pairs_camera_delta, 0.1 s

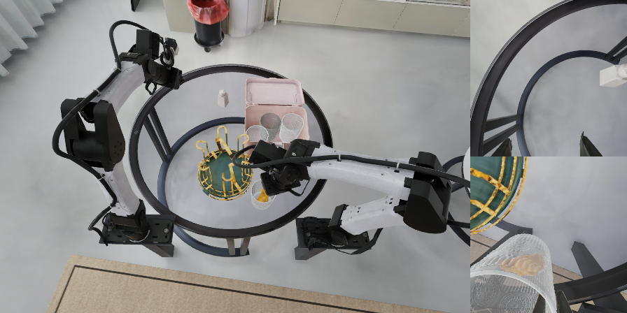R 121 96 795, -6 35 94, 96 -25 15, 8. L -215 -272 898, 22 -14 97, 94 30 -17, 52. Camera 833, 1 -49 -87

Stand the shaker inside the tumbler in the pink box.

R: position x=+1 y=-1 z=+1 rotation rx=+0.3 ry=+0.3 rz=-0.6 grip=-8 | L: position x=+54 y=+0 z=+20 rotation rx=-0.6 ry=-0.6 rz=+0.3 grip=-2
